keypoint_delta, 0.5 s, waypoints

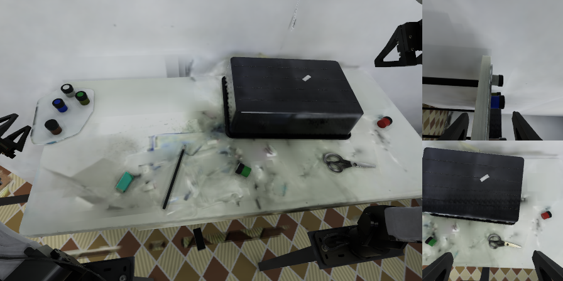R 386 251 363, -8 87 48, 99 1 15, 92. L -531 563 397, 43 0 90, -6 -100 3, 52. Camera 567, 5 84 54, 100 -6 0

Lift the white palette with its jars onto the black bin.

R500500500 L526499527514503494506495499
